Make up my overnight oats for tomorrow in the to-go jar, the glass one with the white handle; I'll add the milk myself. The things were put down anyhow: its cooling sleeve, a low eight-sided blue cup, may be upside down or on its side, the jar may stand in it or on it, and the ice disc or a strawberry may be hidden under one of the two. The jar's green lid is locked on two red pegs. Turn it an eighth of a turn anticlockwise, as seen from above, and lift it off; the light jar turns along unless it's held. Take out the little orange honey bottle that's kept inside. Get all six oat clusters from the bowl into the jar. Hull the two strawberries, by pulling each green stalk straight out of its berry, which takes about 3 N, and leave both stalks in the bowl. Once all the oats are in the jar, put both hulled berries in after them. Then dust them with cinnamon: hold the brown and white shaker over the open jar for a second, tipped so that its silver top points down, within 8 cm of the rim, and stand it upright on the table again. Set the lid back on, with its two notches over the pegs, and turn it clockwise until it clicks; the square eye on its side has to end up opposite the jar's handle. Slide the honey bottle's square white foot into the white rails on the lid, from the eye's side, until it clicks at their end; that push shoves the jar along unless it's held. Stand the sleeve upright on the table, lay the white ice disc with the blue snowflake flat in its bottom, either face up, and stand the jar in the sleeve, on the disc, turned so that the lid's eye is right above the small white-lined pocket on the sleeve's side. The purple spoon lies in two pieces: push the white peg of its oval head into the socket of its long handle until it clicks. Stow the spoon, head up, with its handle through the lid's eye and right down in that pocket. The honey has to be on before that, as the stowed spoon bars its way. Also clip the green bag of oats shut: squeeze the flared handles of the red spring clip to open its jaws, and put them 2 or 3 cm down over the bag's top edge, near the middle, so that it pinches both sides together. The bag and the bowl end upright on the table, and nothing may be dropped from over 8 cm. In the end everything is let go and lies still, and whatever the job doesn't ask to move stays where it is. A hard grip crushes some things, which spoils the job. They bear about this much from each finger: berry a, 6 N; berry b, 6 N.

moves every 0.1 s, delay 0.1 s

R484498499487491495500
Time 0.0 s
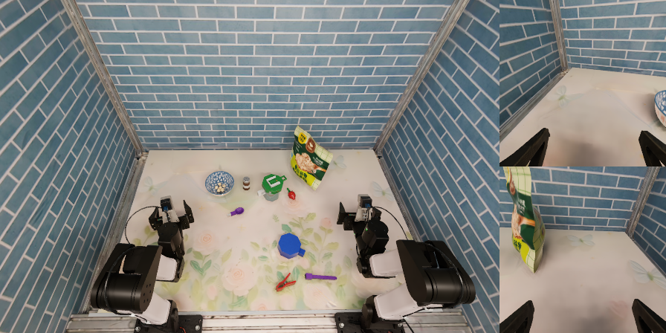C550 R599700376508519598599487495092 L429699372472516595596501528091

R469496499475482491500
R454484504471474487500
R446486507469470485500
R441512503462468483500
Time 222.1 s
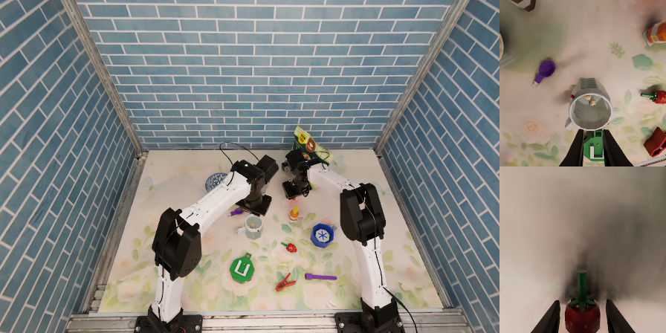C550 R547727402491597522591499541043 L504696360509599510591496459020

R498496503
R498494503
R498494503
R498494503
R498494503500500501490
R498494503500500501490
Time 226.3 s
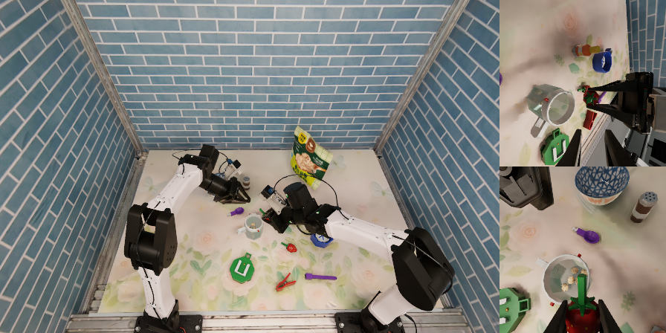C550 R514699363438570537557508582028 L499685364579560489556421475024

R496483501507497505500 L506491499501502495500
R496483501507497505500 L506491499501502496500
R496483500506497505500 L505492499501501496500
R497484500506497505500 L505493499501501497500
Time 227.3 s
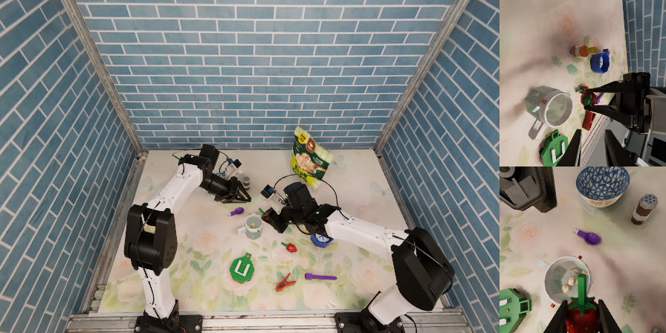C550 R514699364438569537557508582028 L500684364580559489555420474024

R497484500506498504500 L503494499
R497484500506498504500 L502495500
R497484500506498504500 L501496500
R497484501506498504500 L501497501
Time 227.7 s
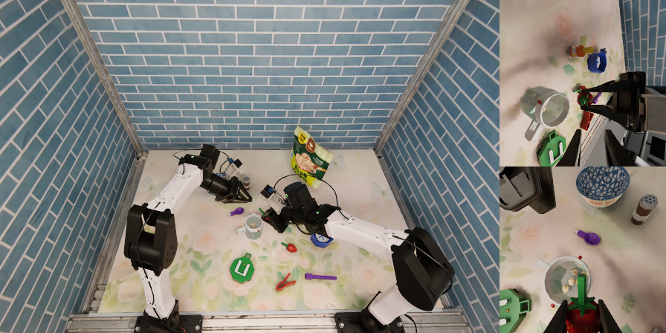C550 R514698364438569537557507582028 L501683363581557488553419474024

R498485501506498504500 L501498501
R498489500505498503500 L500498501
R499494499503498502500 L500498501
R499497498502498502500 L500498501
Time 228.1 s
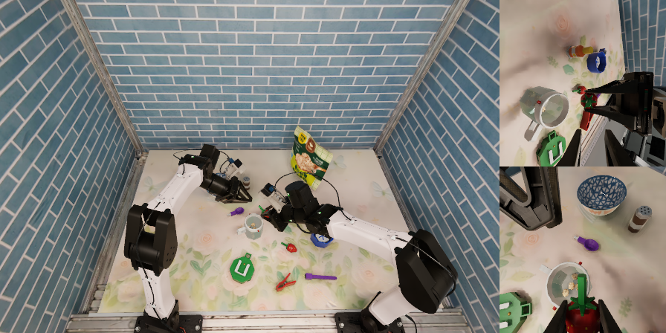C550 R513695364436566539556506583028 L501683363581557488553419474024

R499497498 L500498501
R500500498500499501500 L502507501499501499500
R500502499499501499500 L503516501497503497500
R500502500 L503516501497503498500
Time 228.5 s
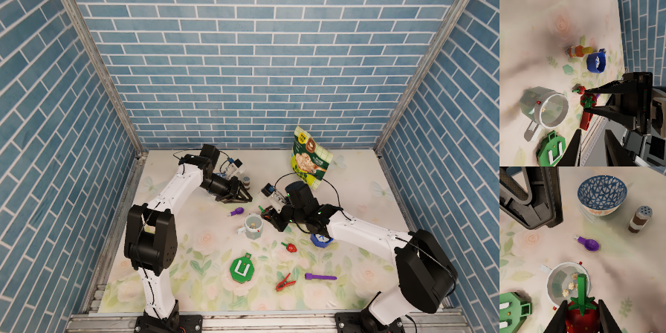C550 R513695364436566539556506583028 L501683363582557488552419473024

L502517501496502499500
R501502501 L501518501496501500500
R501501501 L500516501496501500500
R501502501 L508520500497501501500
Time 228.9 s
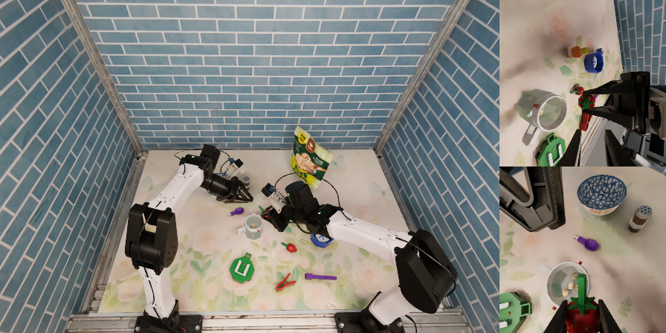C550 R513695364436566539556506583028 L502683364583555487550418472024

R501501501 L515524499497501501500
L519527499496500501500
L514523500496499501500
L510521503496498502500
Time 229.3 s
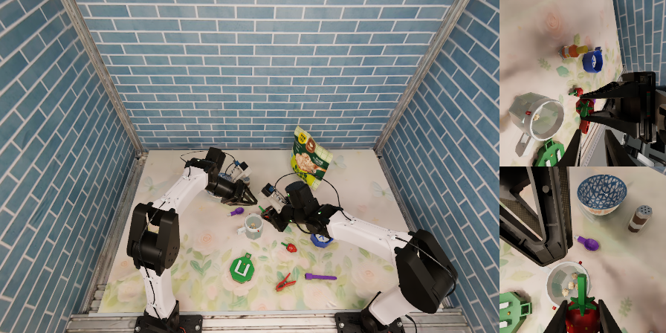C550 R513696364436566539556506583028 L506685362583554486549418470024

L508519504496498502500
L508520502496498502500
L509521501495498503500
L508522500495498503500
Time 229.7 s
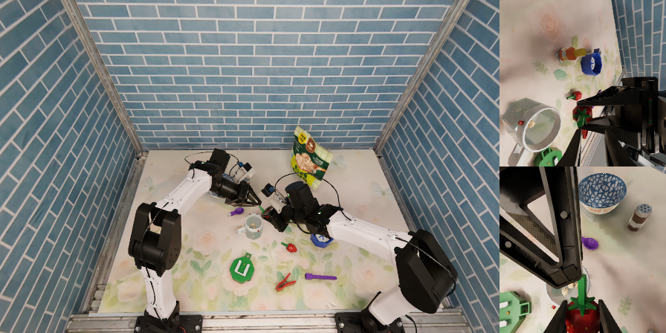C550 R514696364437567539556505583028 L509687362583553486548417470024

L507521502496498503500
L506522502496498503500
L504521502496498503500
R498498501 L502520502496498504500
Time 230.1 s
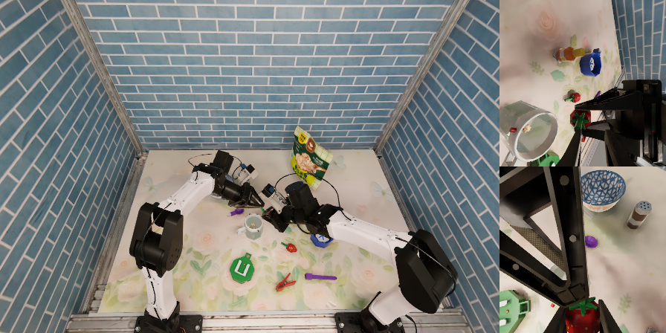C550 R514696364438568539557505582028 L511688362584553486548417471024

R497497501 L501519502496499504500
R497497502 L501518501496499504500
R497497502 L501518501496499504500
R497497502 L501518501496499504500
R497497501 L501518501496499504500
R497497501 L501518501496499504500
R497497502 L501518501496499504500
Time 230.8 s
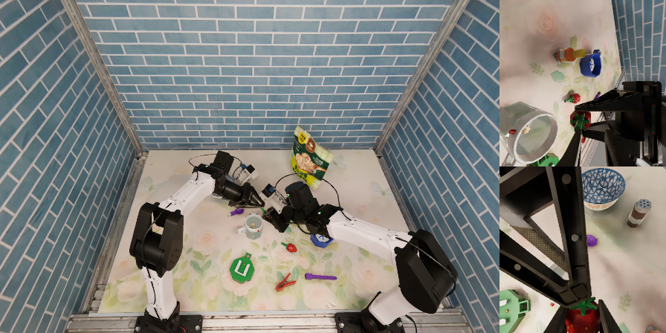C550 R514697364438568539557506582028 L512688362584553486548417472024

R497497502 L501518501497499504500
R496495502501499503500 L500515501497499503500
R495492502502498504500 L499511500498500503500
R494490503503498504500 L499508500
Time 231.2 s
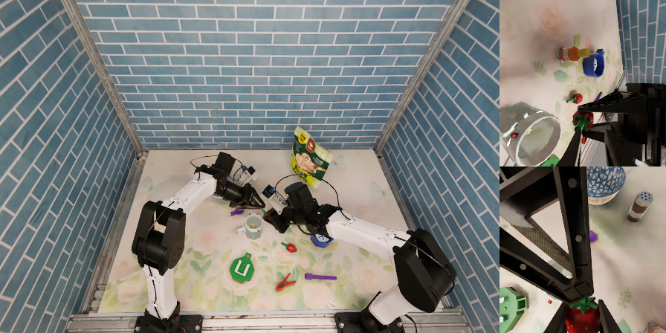C550 R515699364440570538558506581028 L512691362583554485549417474024

R494490502503498504500 L499508500
R493489502503498504500 L498507500
R493488502504498504500 L498506500
R493488503504498505500 L498506500
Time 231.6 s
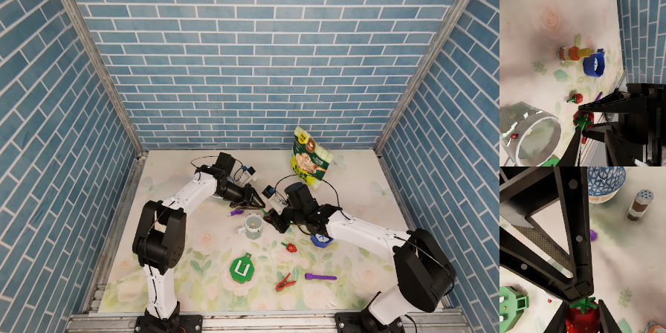C550 R516699363440571537558506581028 L512691362583554485549417474024

R493488503504498505500 L498506500
R493488503504498505500 L498506500
R493488503504498504500 L498506500
R493488503504498505500 L498506500
R493488503504498505500 L498506500
R493488504504498505500 L498504500
R493487504504498505500 L499503500
R492487504504498505500
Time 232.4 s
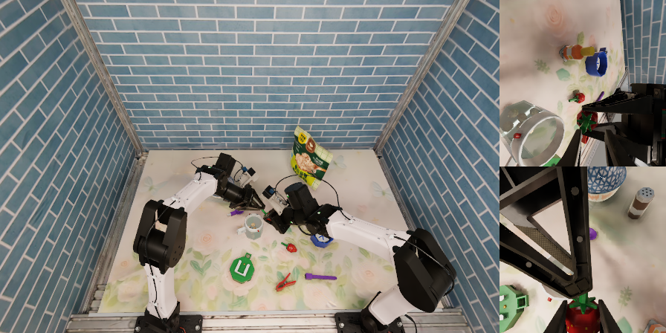C550 R515699363440571537558506581028 L512693362582555484551417475024

R494489502503498504500 L500496500
R496494500502498503500 L499492501502500498500
R498496499 L499491502502500497500
R498497498 L501491502501500496500
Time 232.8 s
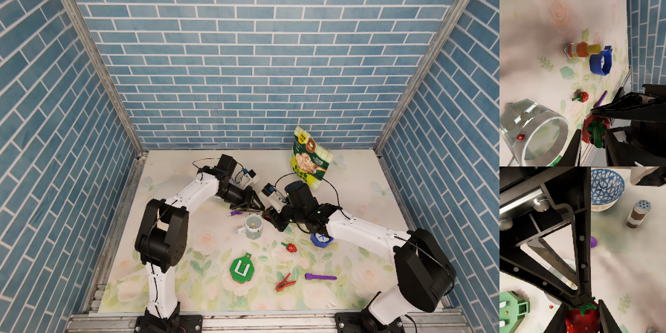C550 R514697365438568539557506582028 L512695361581557484552418476024

R498498498 L502491503500501495500
R498498497 L502491503500501495500
R499498498 L502490503500501495500
R499498498 L502487502501501494500
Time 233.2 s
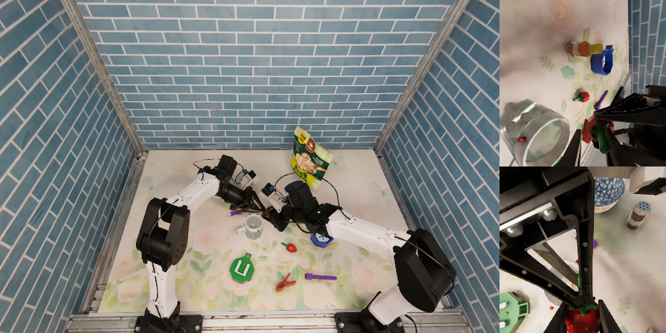C550 R514696365437568539557506582028 L512696361581556483552418477024

R499498498 L501486502502501495500
R498498497 L502490502502501495500
R498498497 L502493501502501495500
R498498498 L502493501502500495495
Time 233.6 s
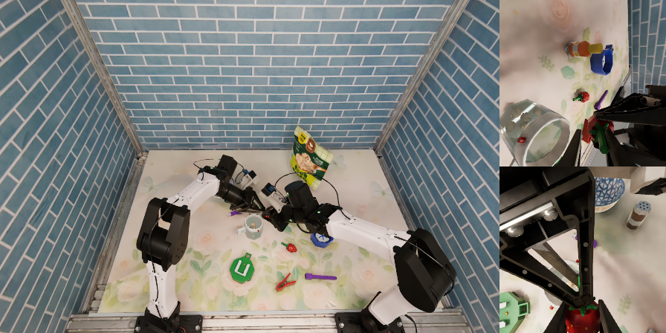C550 R514696365437568539557506582028 L512696361581556482552418477024

R499498498 L502493501501500495495
R499498498 L502493501501500495495
R499498498 L501494501501500496495
R498498498 L501494501501500496495
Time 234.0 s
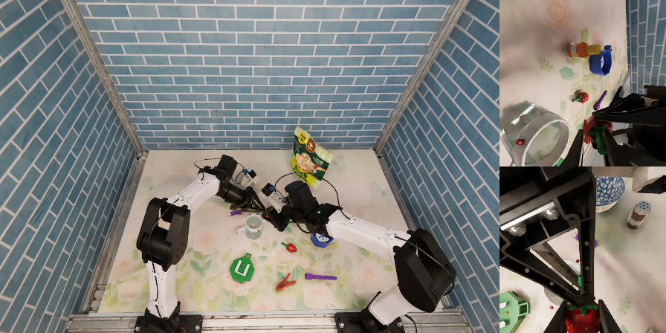C550 R514696365437568539557506582028 L513696362581555482551417476018

R498498498 L500494501501500496495
R498498498 L500495501501500497495
R499498498 L500496501501500497495
R499498498 L499496502501500498495
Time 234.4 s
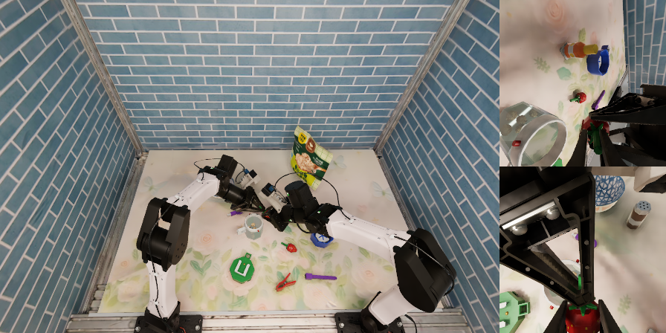C550 R514696365437568539557506582028 L513695361582554482550417476012

R499498498 L499497502501499498495
R499498498 L498498502501499499495
R499498499 L498498503502499499495
R499498498 L498498503502499499495
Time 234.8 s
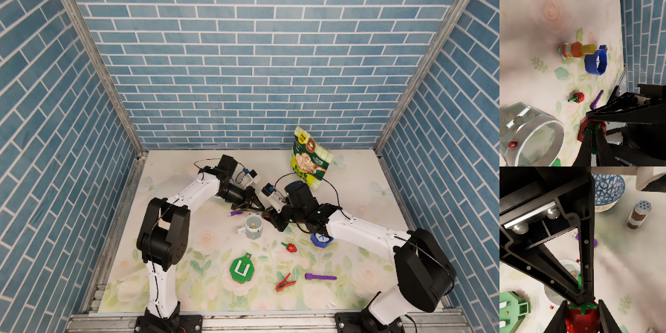C550 R514697365437568539557506582028 L513694361583553481548416476005

R498498498 L498499503502499499495
R498498498 L498498503502499499508
R499498499 L491490506500499500500
R499498499 L485481509
R499498499 L481471514
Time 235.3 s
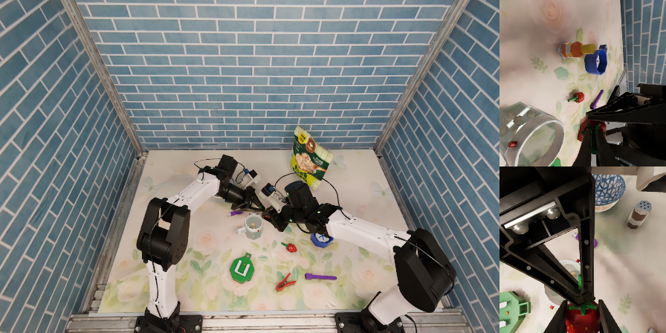C550 R514696365437568538557506582028 L513694361582553481549416476006

R499499498 L479463518502499498500
R502503496 L480471517503499497500
R504506494498499497500 L484480513503499496500
R504506494498500498500 L489490505501500497500
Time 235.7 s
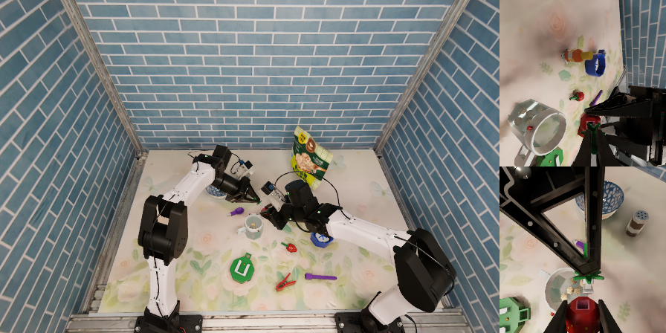C550 R513695366435565540557506582028 L508688367582555483550417475006

R504505495 L492496503499501497500
R504505495 L493495505501500496500
R504505495 L493492507502500496500
R504505495 L494489506502499496500
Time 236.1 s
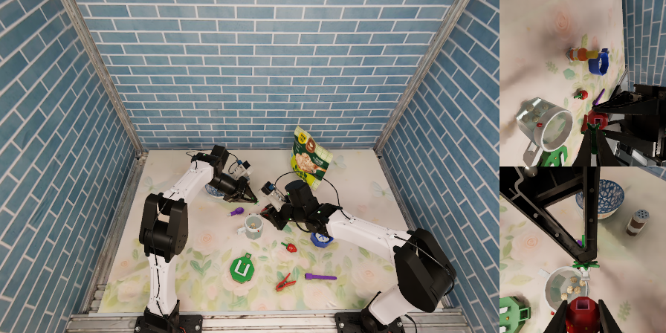C550 R513695366435565540557506582028 L506690367581555481551417476006

R504505495 L495488505502499496500
R504505495 L497487504502499496500
R504505495 L497487504502499496500
R503504496 L498487504502499496500
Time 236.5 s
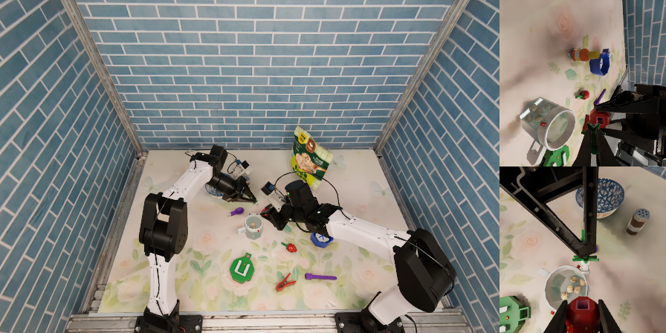C550 R513695365436565539557506582028 L505690368581555481551417475006

R502501498 L498487503502499496500
L497487504502499496500
L498487504502499496500
L497487504502499496500
L498487504502499496500
L498487504502499496500
L498487504502499496500
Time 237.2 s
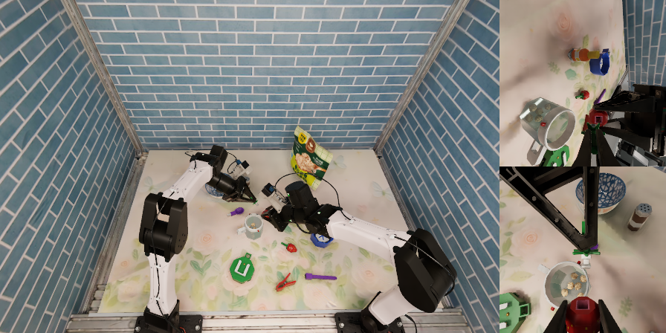C550 R513696365436566539557506582028 L505690368581555481551417475006

L497487504502499496500
L497487504502499496500
L498487503501499496500
L499488502501500496500
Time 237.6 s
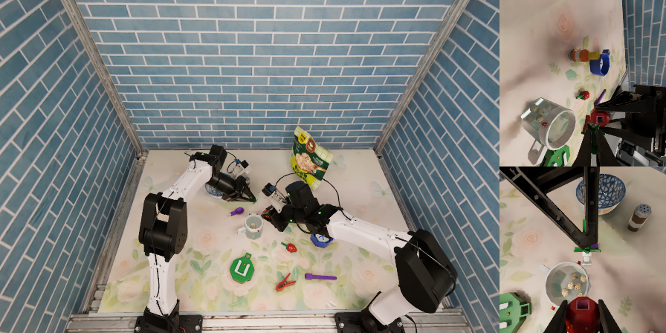C550 R514696364436566539557506582028 L505690368581555482551417475006

L499488502501500496500
L499489502501500496500
L499490502501499496500
L499490502501499496500
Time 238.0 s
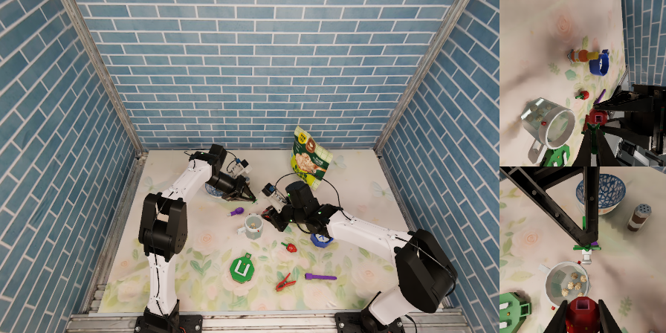C550 R514696364436566539557506582028 L505689368581555482550417475006

L500491502500499496500
L500491501501500496500
L501491501501500496500
L500491501501500497500
L500492501500499497500
L486495516504497511500
L471499531507495525500
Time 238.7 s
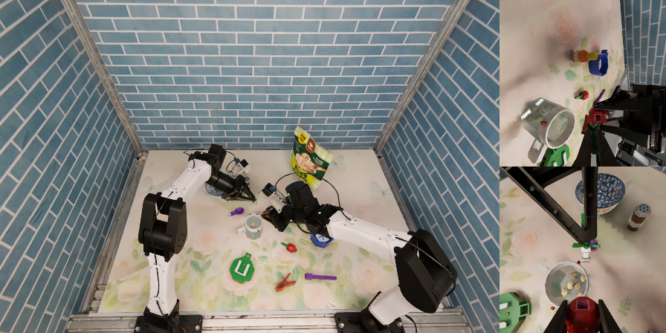C550 R514696365436566539557506582028 L505689369581555482551417475006

R496505498489502487500 L458504546511493536500
R492509497478504474500 L449513548511492541500
R487506498473505465500 L443526542509491544500
R491511494471507460500 L440535539508490546500
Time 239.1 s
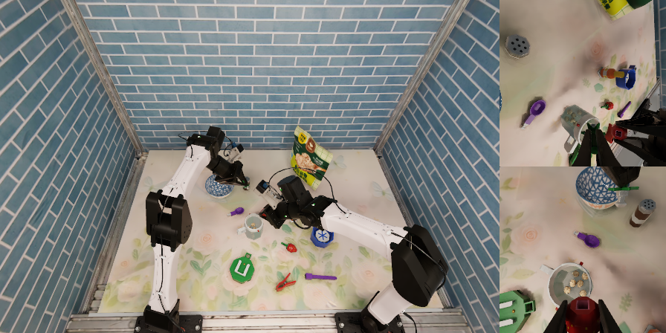C550 R509693366444576534558506581028 L496688385563577496573439468006

R503521483471507456500 L438541536508489546500
R510523478472507454500 L436542538510489545500
R515522479479505465500 L446543537510490538500
R519519483486504477500 L456542539511491531500
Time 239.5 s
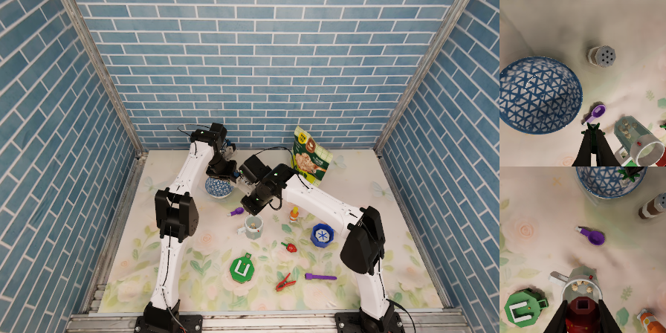C550 R499692368472594520561502579028 L480701396526596506593476471006

R526517484489504485500 L472541530509493520500
R518510491493503491500 L483541521507495512500
R511508497496503494500 L490529511504496506500
R507507499497502496500 L493512509505496503500
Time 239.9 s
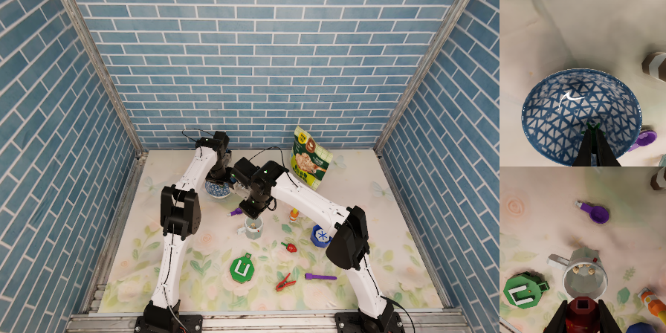C550 R503695363485598512562500578028 L471716400507599508596496473006

R505519501498502497500 L496498512506496502500
R503531502498502498500 L497496509505497502500
R504542502498502498500 L496495507504497502500
R502540503 L496495506504497501500
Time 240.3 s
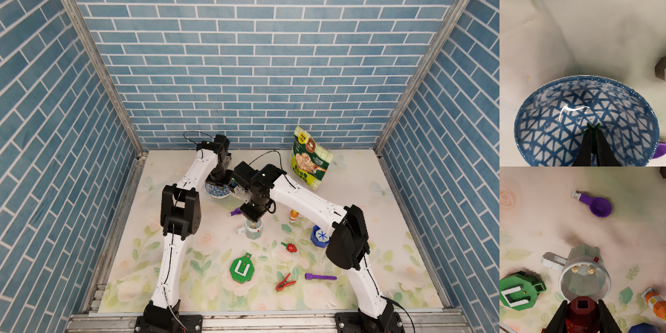C550 R505701362489599509563500578028 L471718401505599509596497473006

R499521506502502502500 L496495506504497501500
R497505508503502503500 L497495506504497501500
R497494508503502503500 L497495505503497501500
R499493506502502502500 L497495504503497501500
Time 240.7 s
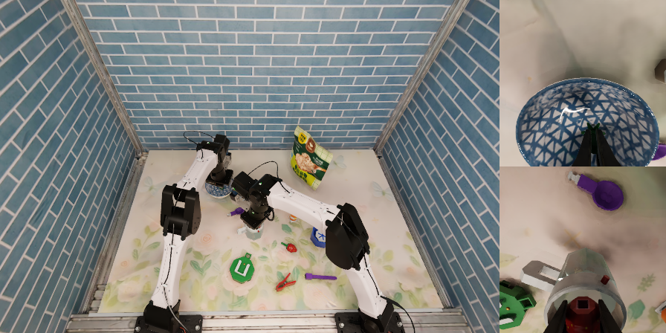C550 R505711362490599508563500578028 L471718402505599510596498473006

R501493504 L496495504503497501500
R501493504 L496495504503497501500
R502494503 L496495504503497501500
R502493503 L497495504503497501500
R502493503 L497495504503497501500
R502494503 L497495503503497501500
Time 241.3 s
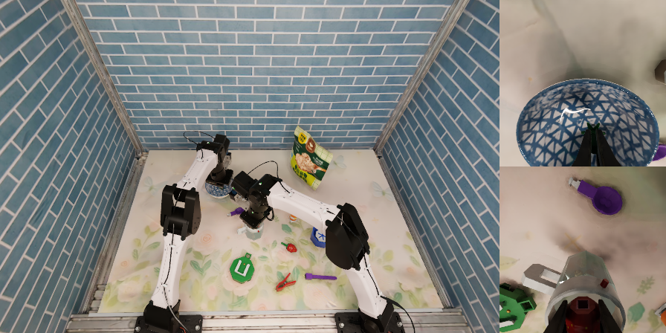C550 R504711362489599509563500578028 L471718402505599510596498473006

R502494503 L497495503502497501500
R502493503 L497495502502497501500
R502494503 L497494503502498501500
R502494503 L497494502502498501500
R503494503 L498494502502498501500
R503494503 L498495502502498501500
R503494503 L497494503502498501500
R502494503 L497494503502498501500
R502494503 L497494503502498501500
R502494503 L498494503502498501500
R502494503 L497494503502498501500
R502494503 L498494502502498501500
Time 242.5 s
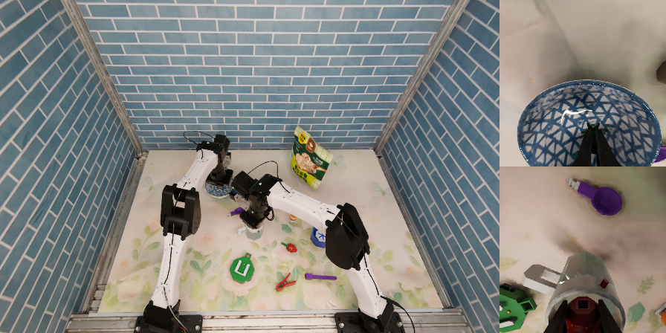C550 R504711362489599509563500578028 L471719402505599511596498474006

R502494503 L498495502502498501500
R502494503 L499494502
R502494503 L498494502
R502494502 L498494502
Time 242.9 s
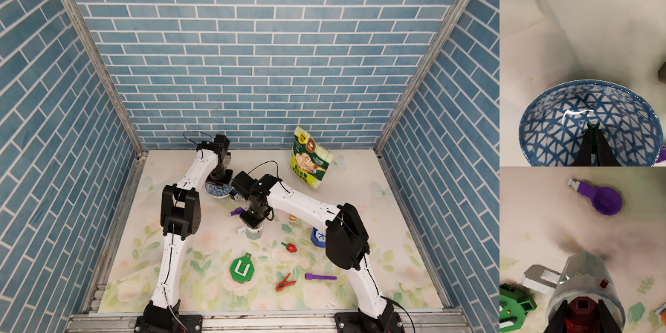C550 R504711362489599509563500578028 L470719402504599511597499474006

R502494502 L498494502
R502495501 L498494502
R501497501 L498494502
R501498501 L499495502
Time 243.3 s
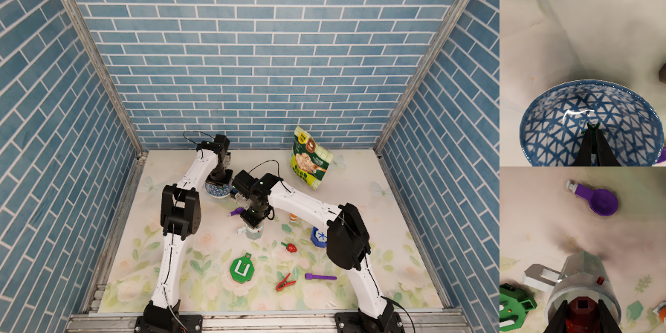C550 R504710363488599510564500577028 L470719402504599511597499475006

L500495502
L500495502
L500495502
L500495502
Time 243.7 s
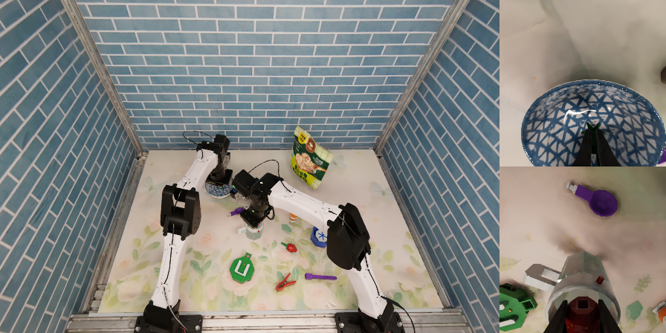C550 R504709363488599510564500577028 L470719402503599511597500475006

L500495502
L500495502
L501495501
L501495501
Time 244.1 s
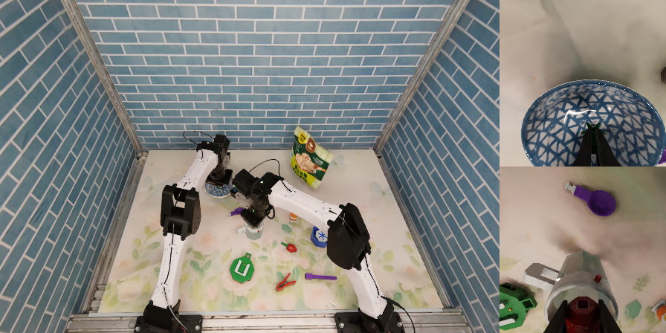C550 R505709363488599510564500577028 L470719402503599511597500476006

L501495501
R500501500500500500507 L500495502502500499518
R500501500500500500507 L500495502502500499518
R500501500500500500505 L500495501502500499511
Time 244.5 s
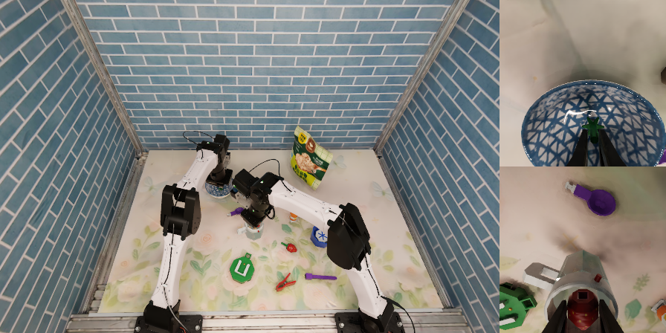C550 R505709363488599510564500577032 L470719403503599511597500476017

L501495500
L501496499
L501496499
R501471499 L500473497499500500500
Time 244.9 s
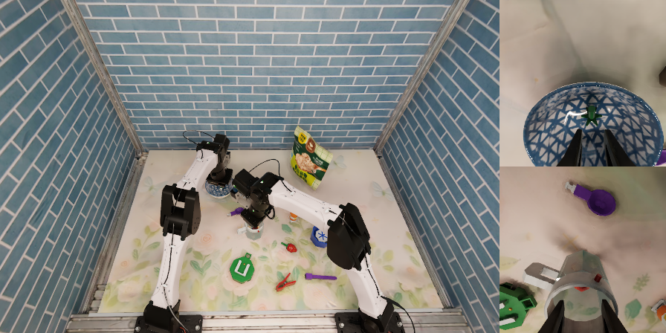C550 R505709363488599510564500577035 L470718403503599512597500476023

R503440497499500499500 L499450494498500500500
R516443493501497502500 L500454497
R534472486501495502500 L499482493497500501500
R558531470497492497507 L496520483488500503500
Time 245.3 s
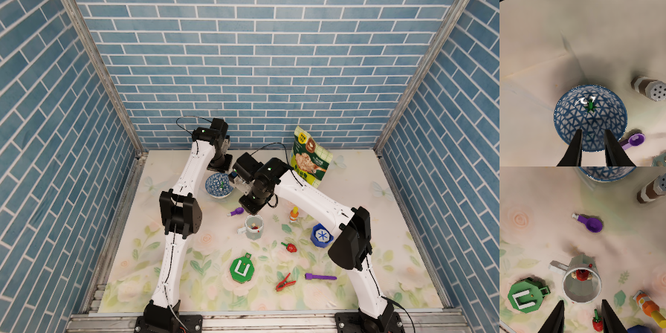C550 R504690365481597516564500577035 L471698408507597525597500476023

R559556470498490499507 L496536482485500504500
R550554472502488504500 L497525490490500502500
R542543475505487507500 L499517495494500501500
R537534476507487509500 L499514497496500501500
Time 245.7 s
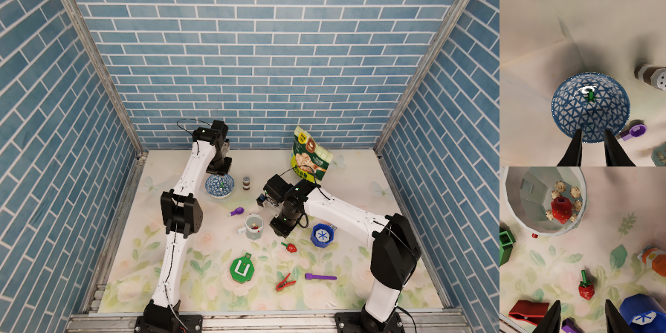C550 R530705351489599508561500580041 L470702404504599516597500476023

R537532475507487509500 L500515497496500501500
R520522485506489508500 L500515497496500501500
R503512496504491506500 L500513498497500501500
R489504504503493505500 L500511499
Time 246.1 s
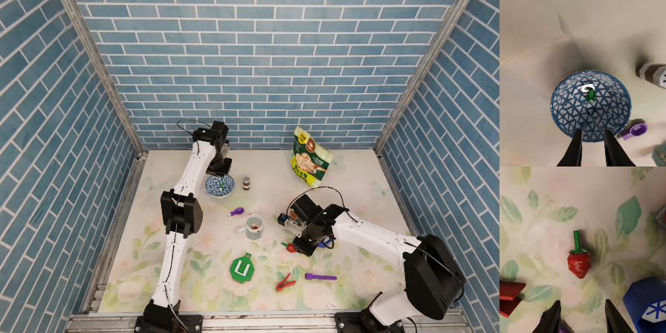C550 R544714342484598511555500584041 L470703403504599515597500476023

R490504503501494504500 L500510499
R493505499500495502500 L500508500
R495506498499496502500 L500507500
R495506497499497502500 L500507500
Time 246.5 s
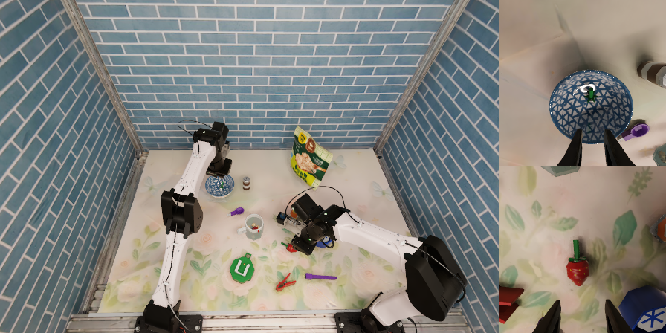C550 R543713344481597514552498585041 L470704403504599514597500476023

R496506497498497501500 L500507500
R496507496498497501500 L500507500
R497507496498497501500 L500507500
R497507496498497501500 L500507499
R497507496498497501500 L500507499
R497507495498497501500 L500507499
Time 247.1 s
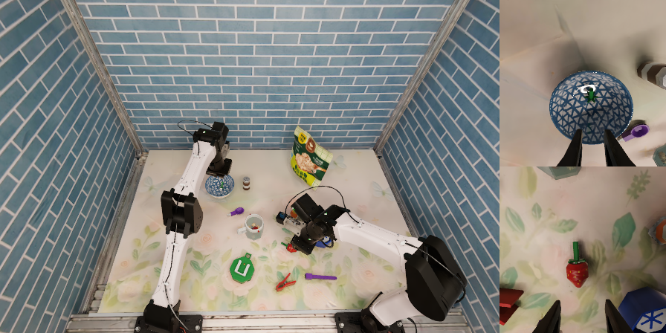C550 R542713344480597515552498585041 L470704403504599514597500476023

R497507495498497501500 L500504500
R498507495498497500500 L500503500
R498507495498497500500 L500503500
R498507495498498500500 L500503500
